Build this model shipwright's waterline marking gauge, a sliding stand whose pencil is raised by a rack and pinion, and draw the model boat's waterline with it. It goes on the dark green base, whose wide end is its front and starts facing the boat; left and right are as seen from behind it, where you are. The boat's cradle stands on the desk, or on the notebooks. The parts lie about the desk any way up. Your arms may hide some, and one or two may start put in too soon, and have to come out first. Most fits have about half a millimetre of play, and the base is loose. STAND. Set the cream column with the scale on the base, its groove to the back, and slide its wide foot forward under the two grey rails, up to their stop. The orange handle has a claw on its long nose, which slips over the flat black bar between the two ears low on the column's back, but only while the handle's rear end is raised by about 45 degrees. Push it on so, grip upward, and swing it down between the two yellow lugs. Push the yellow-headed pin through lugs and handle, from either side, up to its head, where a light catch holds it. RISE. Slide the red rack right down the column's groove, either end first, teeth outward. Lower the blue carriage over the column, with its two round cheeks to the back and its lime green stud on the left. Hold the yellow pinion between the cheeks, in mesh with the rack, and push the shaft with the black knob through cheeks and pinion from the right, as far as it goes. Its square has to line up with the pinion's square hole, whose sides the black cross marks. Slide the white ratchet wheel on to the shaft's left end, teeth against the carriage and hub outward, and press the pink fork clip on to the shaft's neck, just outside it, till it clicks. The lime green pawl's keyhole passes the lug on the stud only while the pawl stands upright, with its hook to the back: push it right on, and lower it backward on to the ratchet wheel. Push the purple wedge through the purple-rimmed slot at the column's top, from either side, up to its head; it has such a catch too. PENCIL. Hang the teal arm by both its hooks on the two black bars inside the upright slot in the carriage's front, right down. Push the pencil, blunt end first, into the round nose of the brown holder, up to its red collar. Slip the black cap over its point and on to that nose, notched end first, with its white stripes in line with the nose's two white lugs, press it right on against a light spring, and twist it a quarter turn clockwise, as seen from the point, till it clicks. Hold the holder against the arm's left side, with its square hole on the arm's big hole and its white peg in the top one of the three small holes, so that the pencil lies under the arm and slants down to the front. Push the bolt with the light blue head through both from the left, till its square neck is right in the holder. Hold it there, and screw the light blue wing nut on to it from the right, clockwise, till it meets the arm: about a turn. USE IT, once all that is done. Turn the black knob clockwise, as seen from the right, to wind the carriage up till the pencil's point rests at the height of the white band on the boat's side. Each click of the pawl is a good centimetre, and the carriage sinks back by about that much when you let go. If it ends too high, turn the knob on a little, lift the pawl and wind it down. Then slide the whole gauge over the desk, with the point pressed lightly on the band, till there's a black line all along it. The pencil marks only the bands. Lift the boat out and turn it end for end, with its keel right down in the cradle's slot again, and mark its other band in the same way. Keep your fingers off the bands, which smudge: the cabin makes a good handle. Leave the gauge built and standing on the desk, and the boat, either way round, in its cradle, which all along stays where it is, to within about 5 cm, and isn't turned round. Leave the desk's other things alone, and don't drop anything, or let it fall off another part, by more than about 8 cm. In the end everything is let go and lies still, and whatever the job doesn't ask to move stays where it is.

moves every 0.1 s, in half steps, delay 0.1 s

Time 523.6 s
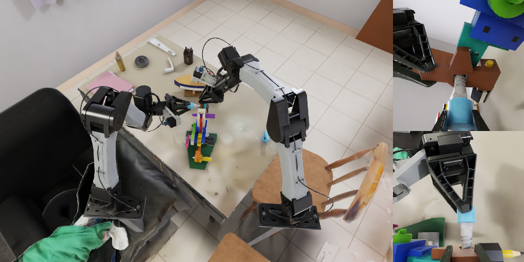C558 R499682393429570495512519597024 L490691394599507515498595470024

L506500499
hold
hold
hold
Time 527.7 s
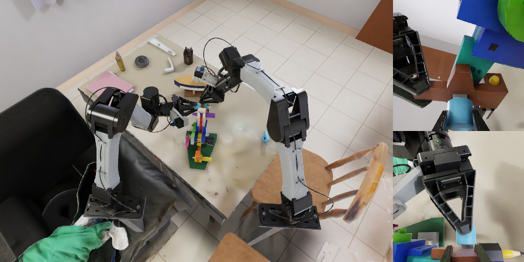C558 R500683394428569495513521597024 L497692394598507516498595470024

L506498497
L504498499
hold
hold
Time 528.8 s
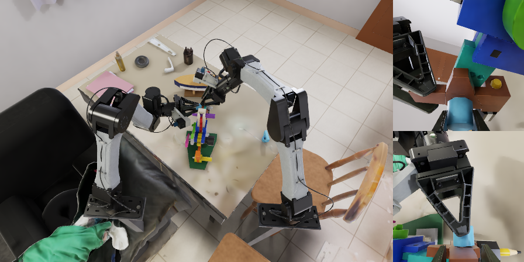C558 R501685394431572495514520597036 L499692393599507515498595470024

R490482499501498506500 L494500501
R490482499 L494500501
R492482501 L494500501
R494484501 L494500501
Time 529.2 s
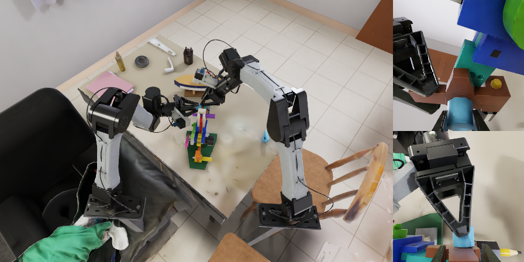C558 R501685394431572495514520597036 L499692393599507515498595470024

R514468504499502506500 L496500501
R535454507499504506500
R551452511498510500507
R565454515499516496507
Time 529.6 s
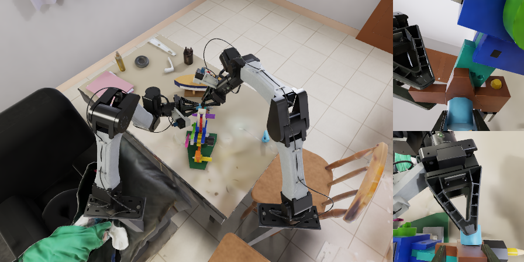C558 R503683392431572491514526596040 L499691393599507515498595470024

R573466514497524490500
R576474508497530481500
R581482499493538475500
R588490494488542472500
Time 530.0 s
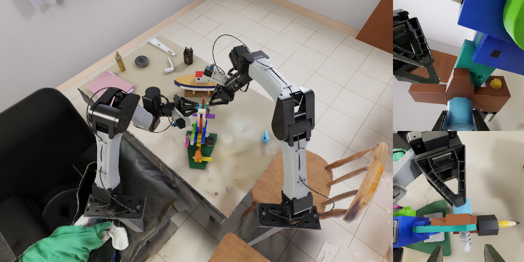C558 R512682392435576494526529592043 L499691393599507515498595470024

R592500491486546470500
R594504489484548468500
R597506485484548468500
R595502483486548468500
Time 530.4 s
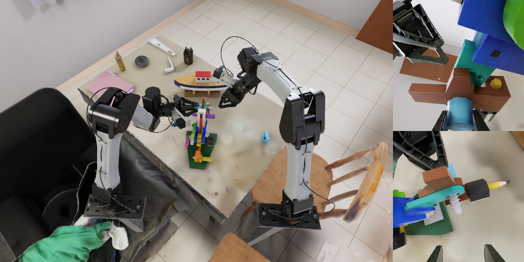C558 R524686390446584498547533582043 L499691393599507515498595470024

R598502479488550468500
R598502477489550466500
R598502475491550466500
R601502474491550466500
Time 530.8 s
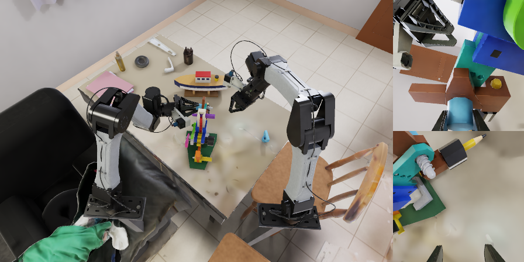C558 R535688386459591500568531567043 L499691393599507515498595470024

R601502468491550466500
R602502466491552466500
R600502463493552465500
R600502461493552465500
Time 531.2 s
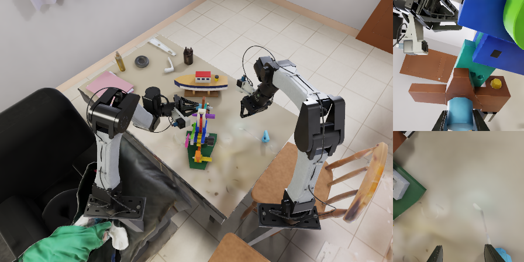C558 R548691380472596500585524548043 L499691393599507515498595470024

R601500457493550465500
R597500457495548465500
R577496468500538472500
R566498473502534474500
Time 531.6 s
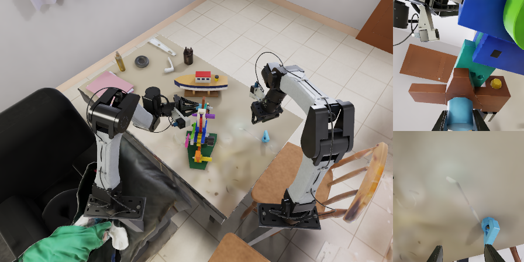C558 R559693374486599499595514528043 L499691393599507515498595470024

R562502476501530476500
R560504478501528478500
R551500485504522482500
R542500492506518485500
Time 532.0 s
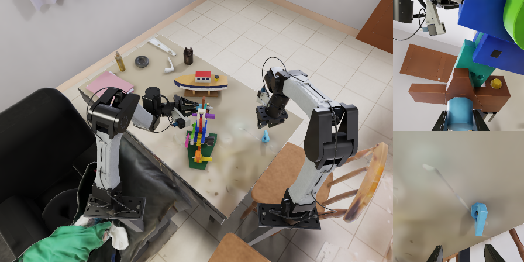C558 R564696370493600496598508518043 L499691393599507515498595470024

R533502494508514487500
R531506494506512489500
R529506494505510491500
R529504496505510491500
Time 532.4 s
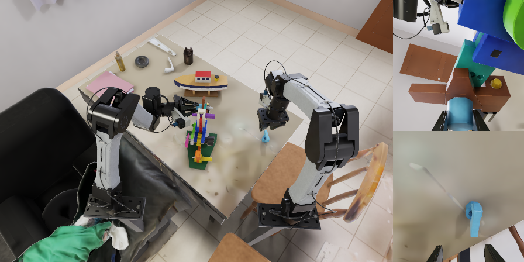C558 R565698369495600497599506515043 L498691393599507515498595470024

R529504496505510491500
R529502496505510491500
R527498496505510491500
R527494498505508491500
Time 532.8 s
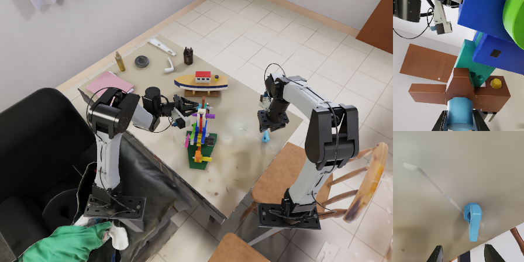C558 R566700369496600497599505514043 L498691393599507515498595470024

R526492500505508493500
R524492499507508493500
R524492499507506493500
R522490499505506493500
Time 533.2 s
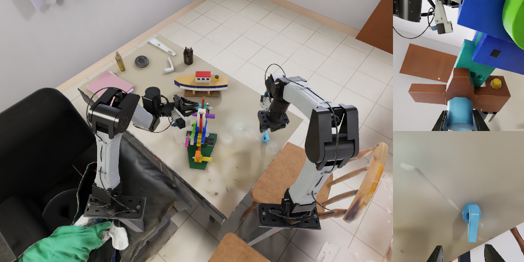C558 R566700369496600497599504513043 L498692393599507515498595470024

R520490501505506493500
R512492500503504494500
R506496499
hold
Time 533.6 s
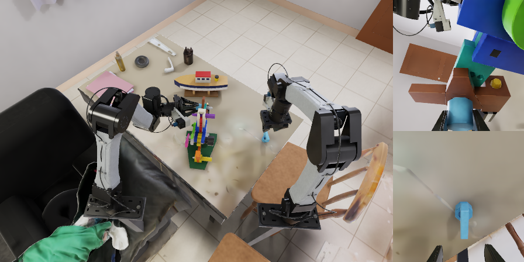C558 R569699369499600500599501511043 L498692393599507515498595470024

hold
hold
hold
R500520500
R500534500
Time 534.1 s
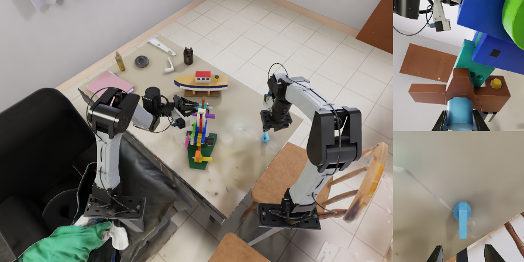C558 R569699369500600500599500511043 L498692393599507515498595470024

R500532500
R500532498
R500534500
R500536500
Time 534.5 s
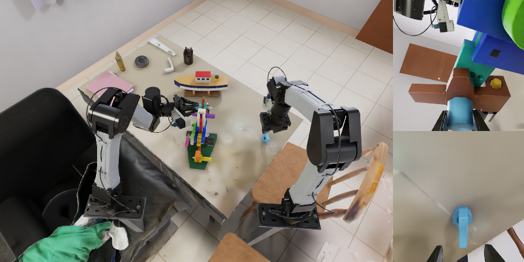C558 R569703369499600502599500510043 L498692393599507515498595470024

R500532498
R500532498
R498534498494500501500
R498538498494500501500
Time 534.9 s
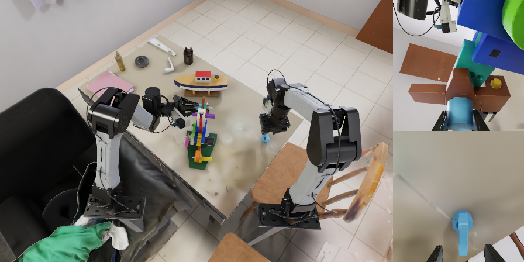C558 R569705369499600503599500510043 L498692393599507515498595470024

R499538496492500501500
R499536496492500501500
R498528498494500501500
R498524498494500501500
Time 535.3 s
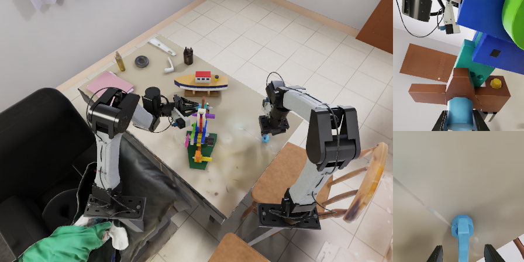C558 R569708369499600502599500510043 L498692393599507515498595470024

R498520498494500501500
R498520498494500501500
R498520498494500501500
R498520498494500501500
R498516498
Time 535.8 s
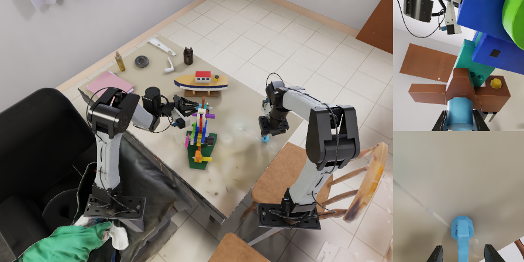C558 R569709369499600501599500510043 L498692393599507515498595470024

R498508500
R498504500
hold
R500502500500500500460
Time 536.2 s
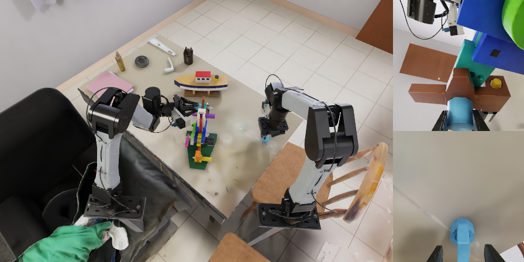C558 R569710369500600500599500510043 L498692393599507515498595470024

R500500500500500500460
R500500500500500500482
R500500500500500500491
R500500498500500500491
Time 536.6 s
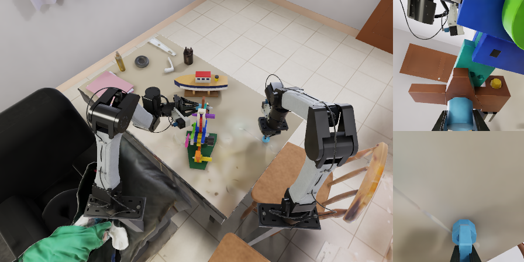C558 R569710369500600500599500510010 L498692393599507515498595470024

R500500500500500500491
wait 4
R500474502
R499448504502498502491
R494442525511492506491
R488442557527486510491
R482456572536476515491
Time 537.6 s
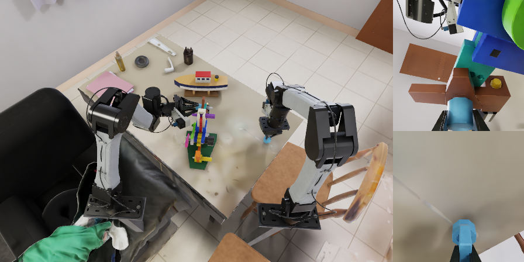C558 R569707369499600498599501511010 L498692393599507515498595470024

R477466582540470518491
R477470582542464518491
R475472575540460516491
R476476569539460513491
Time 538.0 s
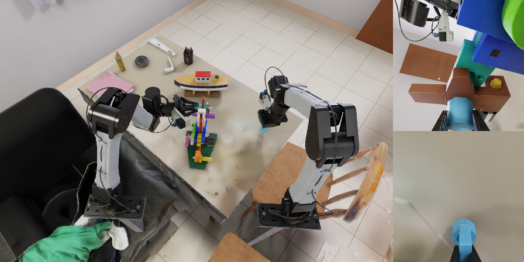C558 R567706382490598519597505525010 L498692393599507515498595470024

R477482561535458511491
R478486554533458509491
R481490550533458507491
R481492548534458505491
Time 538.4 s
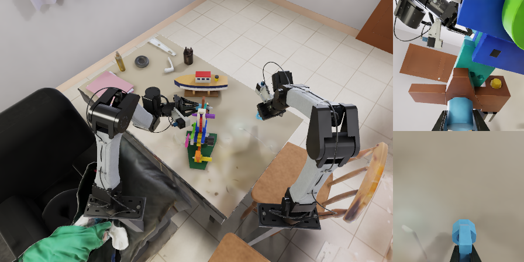C558 R565703394481591538590501543010 L498692393599507515498595470024

R482492544532458502491
R480488542532460500491
R480484542535460499491
R482482540535460499491
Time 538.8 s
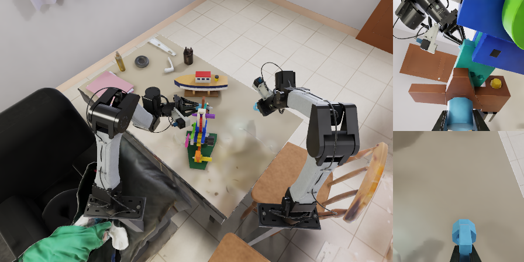C558 R563701403473581552582491557010 L498692393599507515498595470024

R485482536535460497491
R485480532535462495491
R484478530537462493491
R484476528538464491491
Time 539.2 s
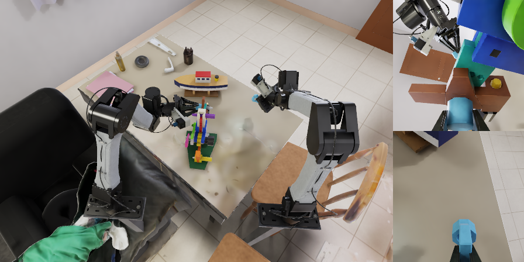C558 R562697411466570563571475566010 L498692393599507515498595470024

R486478526536464489491
R483480520536464489491
R481480518536464487491
R467486506532460488491
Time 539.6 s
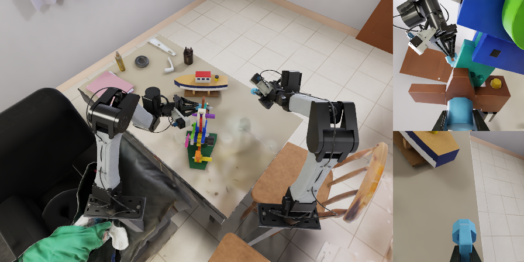C558 R561693416459557571559457568010 L498692393599507515498595470024

R456492500530456490491
R447496493529454492491
R441498488529452492491
R438498481531450494491
